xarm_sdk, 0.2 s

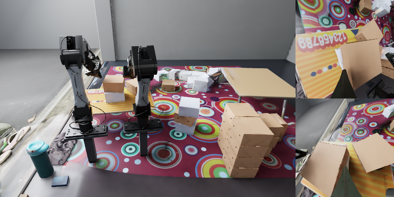R 344 -91 358, 74 30 -60, 17 -95 -27, 0. L 371 82 357, 30 -46 -84, -30 -88 37, 0. Camera -765 -50 822, 86 -14 -50, -16 -99 0
right.set_servo_cartesian([344.0, -91.0, 358.3, -155.7, -48.4, -8.7])
right.set_gripper_position(0)
left.set_servo_cartesian([370.8, 81.8, 356.8, 156.1, -23.5, -8.9])
left.set_gripper_position(0)

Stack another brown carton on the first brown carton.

right.set_servo_cartesian([342.4, -88.2, 325.4, -155.6, -45.6, -10.3])
left.set_servo_cartesian([369.3, 77.2, 327.8, 155.9, -22.8, -9.0])
